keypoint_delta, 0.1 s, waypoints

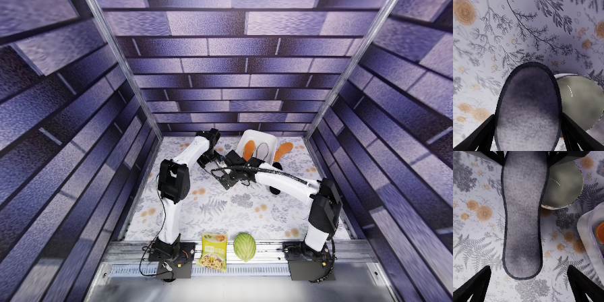R 11 658 362, -32 88 35, 71 -2 70, 94. L -111 696 479, -11 99 13, 74 -1 67, 80. Camera 798, 0 77 64, 100 0 0

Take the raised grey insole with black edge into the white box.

R501494497489495495494499503 L501487496490500501500500503
